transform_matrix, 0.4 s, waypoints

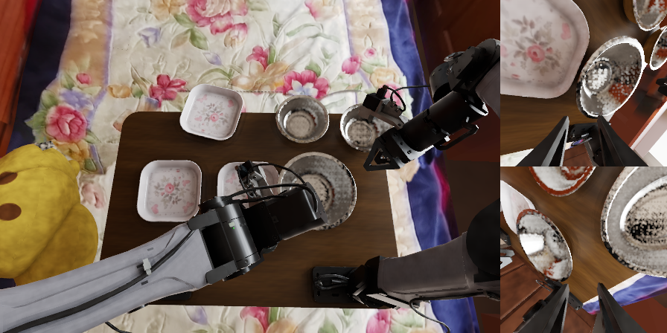R 250 -254 90, -23 38 -90, 45 -78 -44, 42. L 137 -66 90, 21 -40 -89, 44 -78 45, 43. Camera 86 1 609, 28 1 -96, 2 -100 -1
right matrix: 0.864 0.448 -0.229 0.250 0.503 -0.776 0.380 -0.254 -0.008 -0.443 -0.896 0.090; gripper: 0.042
left matrix: 0.873 0.442 0.207 0.137 0.488 -0.778 -0.395 -0.066 -0.013 0.446 -0.895 0.090; gripper: 0.043

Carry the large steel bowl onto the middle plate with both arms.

right matrix: 0.864 0.438 -0.248 0.245 0.503 -0.756 0.418 -0.248 -0.004 -0.486 -0.874 0.096
left matrix: 0.864 0.446 0.232 0.142 0.503 -0.764 -0.404 -0.068 -0.003 0.466 -0.885 0.095; gripper: 0.044
